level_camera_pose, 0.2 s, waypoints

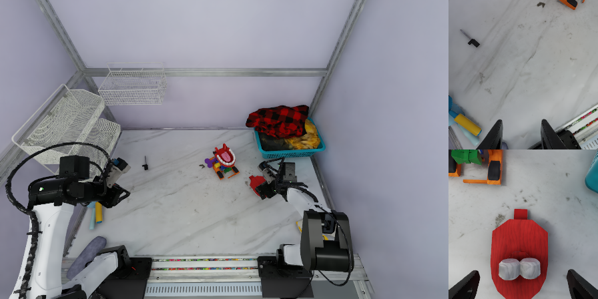R 195 810 431, -28 81 52, 84 -6 54, 91. L -356 632 307, 24 87 43, 87 0 -49, 39. Camera 883, 0 79 62, 100 -1 0
R549703358472581552584494554091 L411658327524587543587500451039

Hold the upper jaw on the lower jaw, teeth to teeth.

R550701353472582550584497553092 L411658327524587543587500450038
